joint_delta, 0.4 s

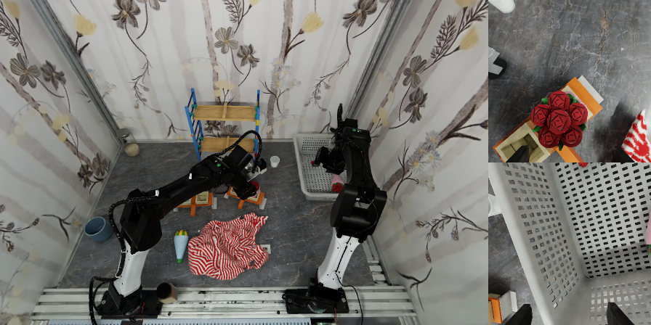R joints -16 115 112 -73 -14 8, 438 -378 173, 29 18 -94, -33 -91 -27, 52. L joints -45 122 111 -48 7 13, 365 -89 143, 27 -44 -86, -87 -49 -3, 62. Camera -123 -67 891, 63 0 -77, -1 -100 0

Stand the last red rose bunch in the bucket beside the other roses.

R456668628537689321501 L509472558416507503501
